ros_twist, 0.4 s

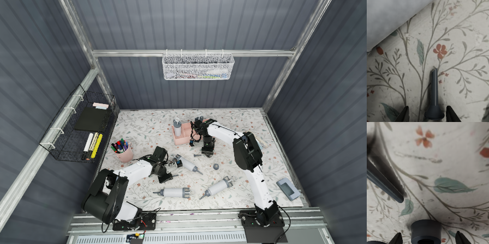R 361 -96 23, -6 -17 -98, 96 -28 -1, 57. L 221 143 23, 13 -40 -90, -95 -31 0, 38. Camera -127 74 900, 64 -1 -77, -2 -100 0

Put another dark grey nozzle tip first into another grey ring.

right_twist: {linear: {x: 0.000, y: -0.001, z: 0.000}, angular: {x: 0.01, y: 0.00, z: 0.00}}
right_gripper: {position: 0.020}
left_twist: {linear: {x: -0.003, y: 0.000, z: -0.002}, angular: {x: 0.00, y: 0.00, z: 0.02}}
left_gripper: {position: 0.008}
